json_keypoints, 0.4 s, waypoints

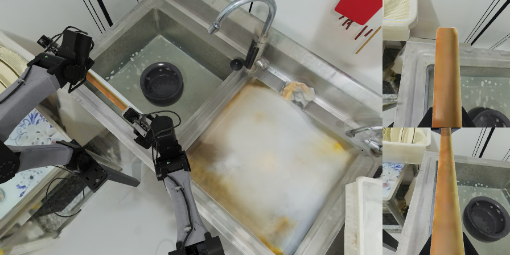R 244 219 224, 8 91 -40, 99 -1 17, 25. L 242 517 239, 16 69 -71, 98 -1 22, 25. Camera 165 -77 901, 24 21 -95, 66 -75 0
{"right": {"points": [234.3, 109.4, 272.1, 221.5, 219.1, 220.2, 265.7, 218.7, 227.8]}, "left": {"points": [222.2, 434.7, 324.1, 263.6, 517.2, 244.2, 219.9, 517.6, 234.5]}}

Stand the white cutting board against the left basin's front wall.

{"right": {"points": [200.8, 115.0, 264.2, 189.9, 230.8, 233.0, 209.3, 232.2, 237.7]}, "left": {"points": [183.3, 429.4, 269.2, 205.4, 515.8, 188.4, 185.6, 515.7, 185.4]}}
